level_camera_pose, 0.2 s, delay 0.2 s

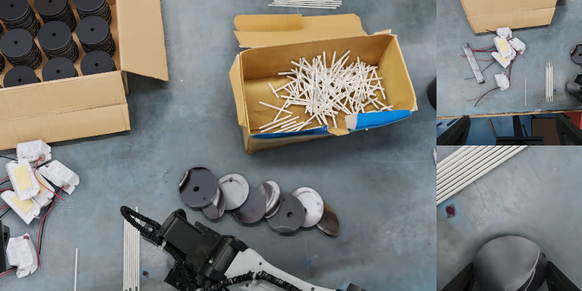R -56 1054 143, -28 95 15, 47 0 88, 75. L -347 760 135, -1 90 44, 100 -2 5, 94. Camera 1071, 0 94 33, 100 0 0
R486763286472595515547500588075 L413690284499590544600498505094

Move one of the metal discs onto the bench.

R486763286472595515547500588091
